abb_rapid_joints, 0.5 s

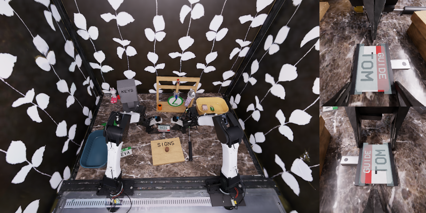R joints 19 122 69 -11 -51 -57, 372 -44 21, 2 82 -57, 100 -4 -2, 0. L joints -15 124 75 -23 51 70, 380 66 15, -3 -80 -60, -100 4 -1, 69. Camera -131 74 873, 64 -2 -77, -1 -100 1
T_ROB_R: MoveAbsJ [18.7,121.7,69.0,-11.4,-50.6,-56.8], vmax, fine, tool0;
T_ROB_R: g_MoveTo 0.0;
T_ROB_L: MoveAbsJ [-14.5,123.9,75.2,-23.1,51.2,69.5], vmax, fine, tool0;
T_ROB_L: g_MoveTo 69.2;

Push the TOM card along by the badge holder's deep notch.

T_ROB_R: MoveAbsJ [19.2,122.3,66.9,-5.6,-49.7,-54.7], vmax, fine, tool0;
T_ROB_L: MoveAbsJ [-14.5,123.9,75.2,-23.0,51.2,69.5], vmax, fine, tool0;
T_ROB_L: g_MoveTo 57.7;
